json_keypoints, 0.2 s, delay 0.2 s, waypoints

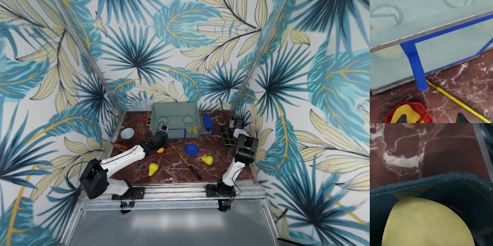R 463 -473 57, 59 -13 -80, -20 -98 1, 66. L 321 76 159, 67 -21 -71, -31 -95 -1, 48. Camera -105 -34 923, 60 -4 -80, -3 -100 3
{"right": {"points": [393.1, -457.3, 153.4, 472.1, -430.6, 56.9, 454.6, -514.9, 57.7]}, "left": {"points": [240.5, 101.8, 244.4, 310.6, 43.6, 159.1, 331.7, 108.3, 159.5]}}

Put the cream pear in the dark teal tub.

{"right": {"points": [393.1, -457.2, 160.4, 475.6, -415.9, 65.2, 454.3, -526.6, 65.5]}, "left": {"points": [227.2, 97.2, 234.7, 304.7, 46.8, 150.9, 318.6, 113.7, 151.4]}}
